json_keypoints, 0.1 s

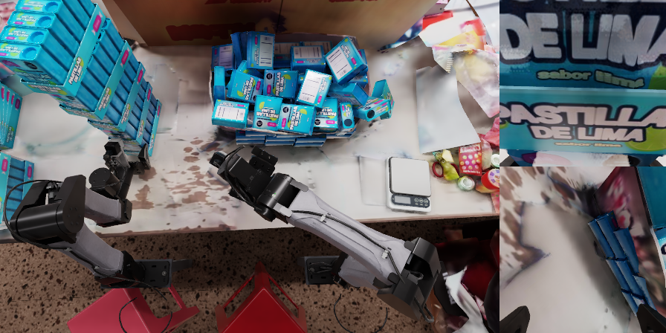R 274 -41 177, 58 14 -80, 74 -50 44, 92. L 397 347 56, 97 -5 -24, -5 -100 1, 81. Camera 61 -43 844, 31 0 -95, -2 -100 -1
{"right": {"points": [204.5, -57.4, 273.5, 232.2, -12.3, 152.1, 315.2, -68.8, 201.7]}, "left": {"points": [280.1, 353.9, 83.9, 393.8, 296.7, 55.9, 399.3, 398.0, 55.2]}}

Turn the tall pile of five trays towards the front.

{"right": {"points": [204.8, -57.5, 273.7, 232.1, -12.3, 152.3, 315.3, -68.7, 201.7]}, "left": {"points": [262.3, 337.8, 85.8, 379.6, 297.4, 57.9, 378.1, 381.8, 57.2]}}
